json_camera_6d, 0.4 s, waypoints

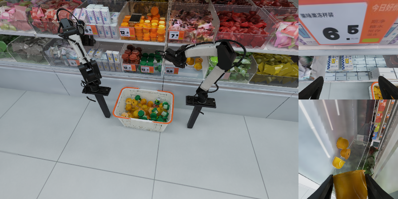R 257 -300 1046, 43 -32 85, 16 -89 -42, 56. L -432 -415 994, 15 -29 94, 99 12 -12, 94. Camera 1198, -1 -63 -78
{"right": {"position": [0.257, -0.300, 1.046], "rotation": [-0.891, -0.313, 0.331, 0.159, -0.894, -0.418], "gripper": 0.056}, "left": {"position": [-0.432, -0.415, 0.994], "rotation": [0.078, -0.948, -0.307, 0.986, 0.119, -0.118], "gripper": 0.094}}

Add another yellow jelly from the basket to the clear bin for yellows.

{"right": {"position": [0.260, -0.307, 1.049], "rotation": [-0.874, -0.390, 0.290, 0.227, -0.855, -0.466], "gripper": 0.053}, "left": {"position": [-0.432, -0.415, 0.994], "rotation": [0.078, -0.948, -0.308, 0.986, 0.119, -0.119], "gripper": 0.094}}
